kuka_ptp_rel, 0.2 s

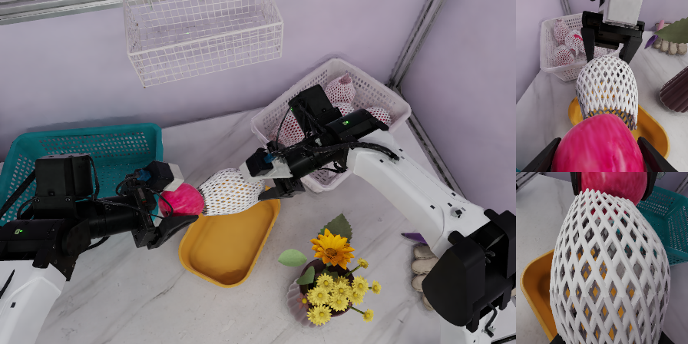R joints 15 124 112 -57 -54 -78, 429 -45 182, -1 84 -54, 97 14 19, 53. L joints -13 106 93 -41 50 49, 408 82 231, 21 -84 -50, -98 -20 -6, 72. Camera 155 13 759, 46 -12 -88, -25 -97 0

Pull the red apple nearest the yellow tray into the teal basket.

R: PTP_REL {A1 -0.11, A2 -0.50, A3 -0.59, A4 0.35, A5 0.57, A6 0.89}
R: GRIP(42.2)
L: PTP_REL {A1 3.82, A2 0.28, A3 -2.51, A4 7.38, A5 -7.41, A6 -7.66}
L: GRIP(60.6)
